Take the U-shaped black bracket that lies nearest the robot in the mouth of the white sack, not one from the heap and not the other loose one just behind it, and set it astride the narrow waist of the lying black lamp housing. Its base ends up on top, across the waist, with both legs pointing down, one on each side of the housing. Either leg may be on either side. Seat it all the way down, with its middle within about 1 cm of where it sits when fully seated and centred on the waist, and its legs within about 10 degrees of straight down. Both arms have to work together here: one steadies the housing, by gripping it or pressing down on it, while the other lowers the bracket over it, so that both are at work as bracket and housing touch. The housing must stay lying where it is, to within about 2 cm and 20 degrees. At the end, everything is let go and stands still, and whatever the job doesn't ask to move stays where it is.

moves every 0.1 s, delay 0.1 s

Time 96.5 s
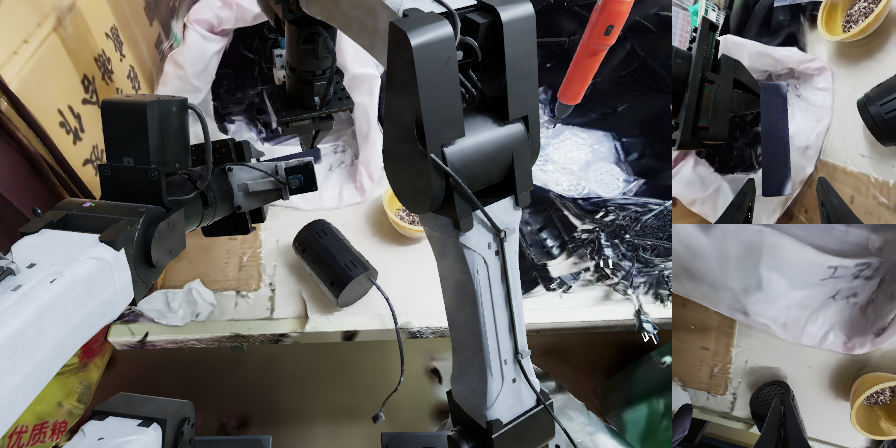C552 R489608368492600505593506535003 L478600349538551577517578440046

L497498506501496499500
L496498505501496499500
L495498503501496500500
L495499503500496500500
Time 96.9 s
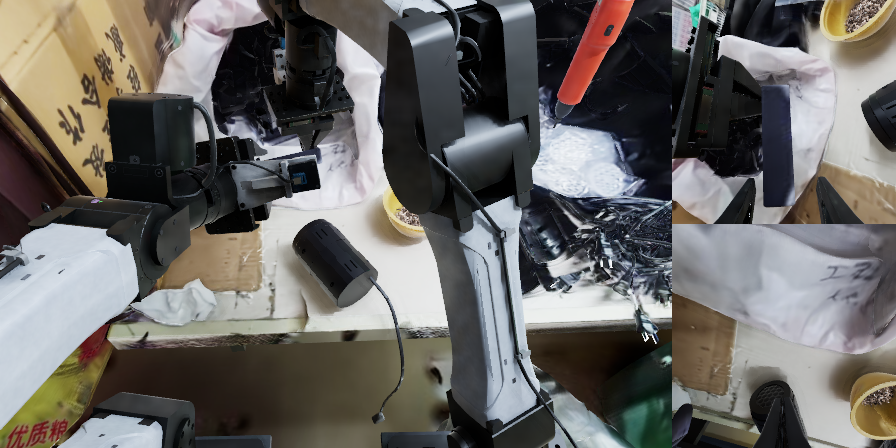C552 R489608368492600505593506535003 L478599350539550578517579441046

L495500502500496500500
L495500502500496500500
L496500502500496500500
L497499501
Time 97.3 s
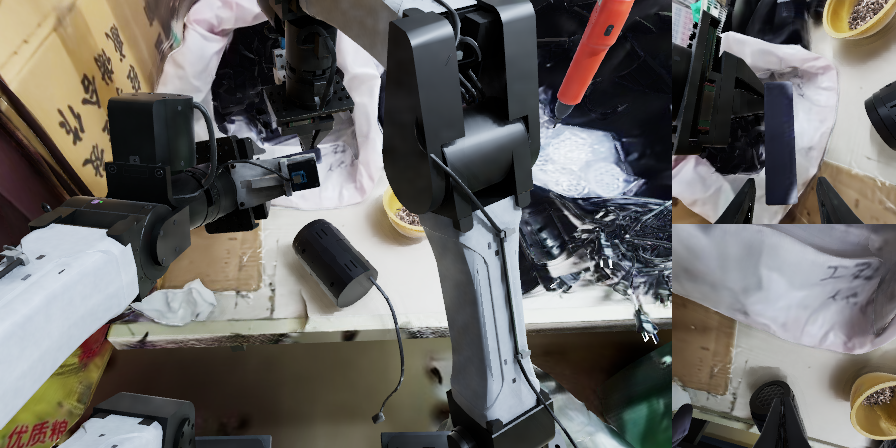C552 R489608368492600505593506535003 L477599350536550579519579442046

hold
hold
hold
hold
